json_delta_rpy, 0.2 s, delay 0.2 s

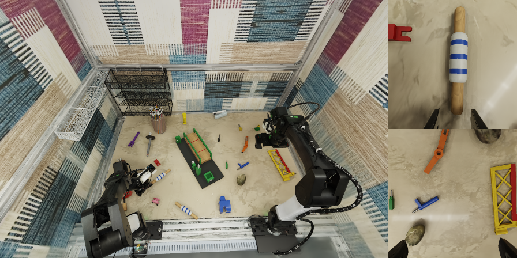R 327 -315 189, 20 0 -98, -1 -100 0, 94. L 215 294 37, 36 -41 -84, -77 -64 -1, 33. Camera -111 61 889, 62 -2 -78, -3 -100 0

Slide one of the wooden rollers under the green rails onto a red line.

{"left": {"position": {"x": 0.1, "y": -1.7, "z": -2.6}, "rotation": {"roll": -0.2, "pitch": 0.5, "yaw": 0.0}, "grip": 0.34}}
